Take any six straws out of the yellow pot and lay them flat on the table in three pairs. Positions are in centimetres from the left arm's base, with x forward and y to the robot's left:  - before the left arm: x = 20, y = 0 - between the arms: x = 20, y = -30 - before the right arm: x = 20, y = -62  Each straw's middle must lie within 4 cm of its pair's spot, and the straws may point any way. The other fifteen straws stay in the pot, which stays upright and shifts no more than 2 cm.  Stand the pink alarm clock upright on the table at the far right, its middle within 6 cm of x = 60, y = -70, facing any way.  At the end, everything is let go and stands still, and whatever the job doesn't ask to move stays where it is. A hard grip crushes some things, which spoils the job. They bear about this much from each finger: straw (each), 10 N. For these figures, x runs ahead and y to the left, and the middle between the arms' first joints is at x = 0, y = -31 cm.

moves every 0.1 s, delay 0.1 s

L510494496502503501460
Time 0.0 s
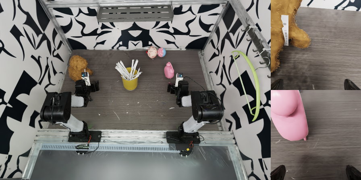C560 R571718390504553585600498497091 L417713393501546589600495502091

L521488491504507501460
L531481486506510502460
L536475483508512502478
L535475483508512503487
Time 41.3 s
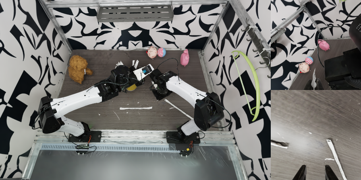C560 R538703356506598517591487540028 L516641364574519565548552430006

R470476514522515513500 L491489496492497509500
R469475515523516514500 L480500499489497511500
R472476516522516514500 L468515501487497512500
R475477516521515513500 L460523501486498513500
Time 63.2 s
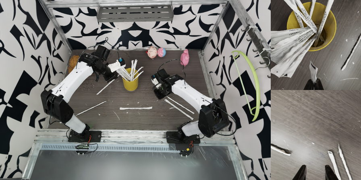C560 R536702359491595528588494548028 L466679374535591522548503412007

R485487515513512508500 L471521485496499508500
R484486516514513508500 L471523485495500508500
R481485515515513509500 L466528483494499509500
R485487515514512508500 L471522486495499508500
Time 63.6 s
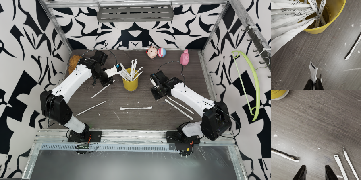C560 R531700359487592537591496541028 L458688371526595516547502412007

R485486517514513508500 L472523486496499508500
R484485518515513509500 L473523487496500508500
R481483517516514510500 L468530485494499510500
R485484516515512509500 L473523489496499508500
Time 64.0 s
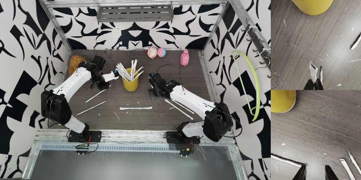C560 R527698360485588545594498533028 L450697367518598510547501412007

R484482517515513510500 L474526490495499508500
R483481518516514511500 L475530490494499509500
R480480518517515512500 L472536489493499511500
R477477518520517514500 L473542489491499512500
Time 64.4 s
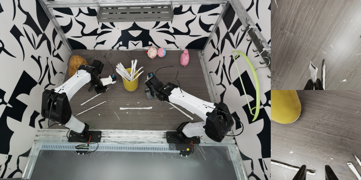C560 R521695361484582554597502526028 L443706365509599506547501412007

R475475519522519515500 L474543489490499513500
R481478519518517513500 L480531492493498509500
R481478520519518514500 L486525493494499508500
R480479521519520515500 L489522493495499507500
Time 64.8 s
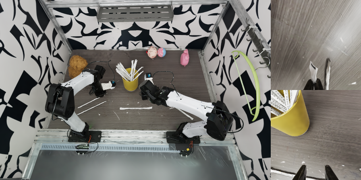C560 R515691362483572567598508516028 L438717364499600500546501411007

R474477520522521517500 L492517493495499506500
R474476520523522518500 L493512491496499504500
R477474522524523520500 L494505492497499502500
R480472523524523521500 L496503491497499501500
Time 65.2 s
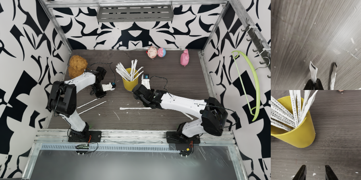C560 R507690363486560579599516505028 L437720365495600499546502411007

R486474521520519518500 L496502490497498501500
R488475520519518517500 L496502489496498501500
R489475519518517516500 L496502491497499501500
R489477518517516516500 L497500493
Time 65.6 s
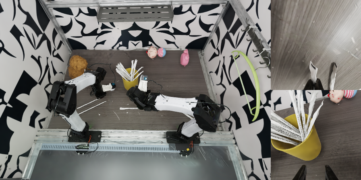C560 R503687367492547588596526495028 L437721364494600498546501411007

R490478517516515515500 L498499495
R491478517516514515500 L499498497
R492479516515513514500 L500498499
R493481516514512513500
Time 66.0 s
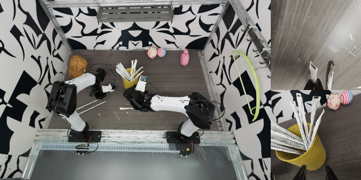C560 R501686370497538592594534489028 L436722362494600496546499411007

R495481515513512513500 L500498501
R496482513511510511500 L500498501
R497483510509508510500 L500498501
R498484508508507508500
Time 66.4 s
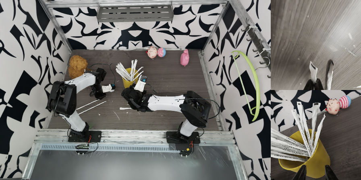C560 R500685372500532595591539486028 L436721362494600496546499411007

R498486507507506507500
R498488507506505506500
R498489506506505506500
R498491505504504505500
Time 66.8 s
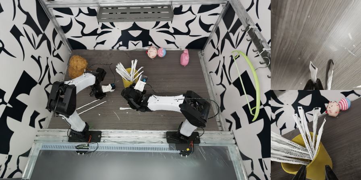C560 R500684372502529596589542486028 L436721362494600496546500411006

R499493504503503503500
R500495502
hold
hold
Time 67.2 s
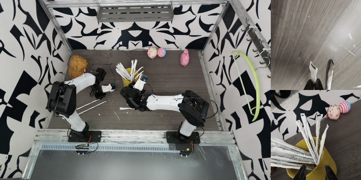C560 R500681373503526596588546485028 L436721362494600496546500411006

R501502500
R501502500
R500502500
R500502500
R500502500
R500502500
R500502500
R500502500
R500502499
R500502499
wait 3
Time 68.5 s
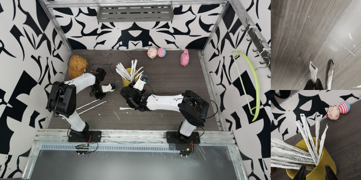C560 R500682373504526596588545484028 L436721362494600496546500411006

R502502506499502501500 L502502497
R506503512499504502500 L504505494
R506503514499507503500 L504509494
R505500514499509504500 L503512497
R502497512499510505500 L503513501
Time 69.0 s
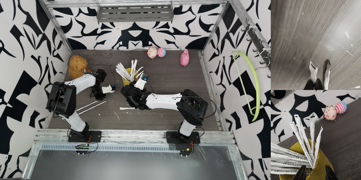C560 R501683377508528596586546479028 L436723360493600495547499412006

R504497511499511505500 L502513503
R508498510500512504500 L502510502500500500515
R510499509500512503500 L502508502499500500515
R511500510500511502500 L502507501499500500509
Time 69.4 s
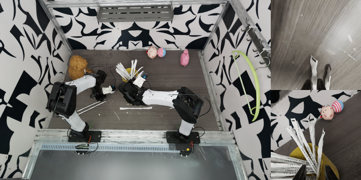C560 R501683380515531594581550471028 L436724361494600497547500412020

R510500512500510502500 L502507500
R510500514501508501500 L500497500499498500500
R509501515501506500500 L498486500500497499500
R508501514502504500500 L495476498504491496500
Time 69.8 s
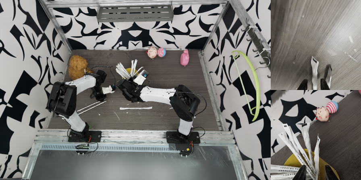C560 R503685384521532592578551464028 L436724360494600497548500412021

R505499514 L493467498509486493500
R502497513 L489463496513481490500
R501499511 L486467491513479488500
R499500507 L484473486511479488500
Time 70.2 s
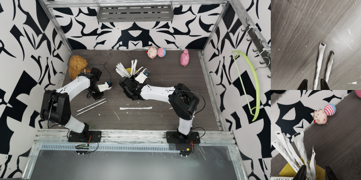C560 R505685388524531592576553463028 L433712360500599511561508421021

R498500504 L484475486511479488500
R498500502 L484474487512480487500
R499500502 L484474488512480487500
R499500502500499499478 L484475488513480487500
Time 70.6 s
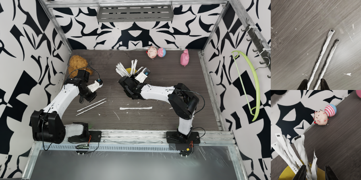C560 R505685388523531592576553463028 L425703356507596525578511438021

R499501501499499499478 L485476488513481487500
R500501501499499499490 L485476487513481487500
L485475488514482486500
L487476489514482487500
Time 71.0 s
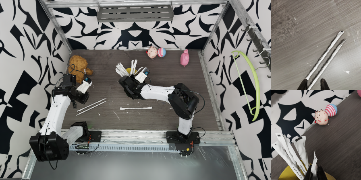C560 R505685389523531592577552463006 L418695352509590542591510460021

L488478489513484487500
L492480491512486488500
L493482493511488489500
R502494499500500498500 L496484496510491490500
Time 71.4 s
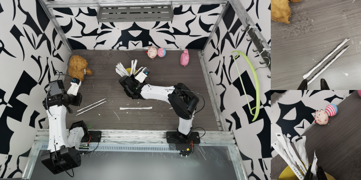C560 R505685389523531592577552464006 L412688348507583556598505480021

R504488498499500496500 L498486498509493492500
R509476499499499495500 L501490501507497494500
R513465500498498494500 L503493504505500496500
R519454502498498497500 L503494505504501497500
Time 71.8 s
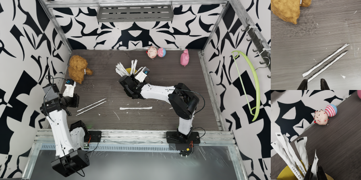C560 R506684389523532592580547463006 L411685346507579561599501487021

R522448503 L502495505503501498500
R526449501501500503500 L501495505503501498500
R528454498502501505500 L501495505503501498500
R529458497503501505500 L500495505503501499500
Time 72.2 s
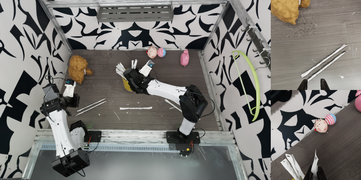C560 R514670390524532592579548463006 L411685346508579561599500487021

R528458497503501506500 L500496504
R528456497502500504500 L499496504
R528455497 L498497503
R521461497 L498497503
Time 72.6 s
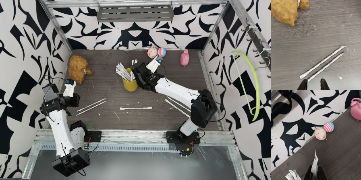C560 R523660391524532592576552462006 L412685347510578562599498486021

R521460497 L499498502
R522460496 L499498501
R523461497
R520463495500496499500
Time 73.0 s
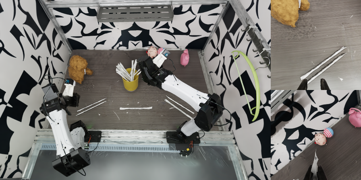C560 R530650391524532592576552462006 L411684347509577563599499486021

R516468494498493498500
R509476492495488494500
R505481491494484491500
R498488487492480488500
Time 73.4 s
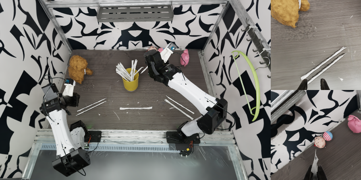C560 R534644391519535592581547465006 L411684347509577563599499486021

R493493485491478487500
R486498483491476487500
R481502482491475487500
R479506480491475487500
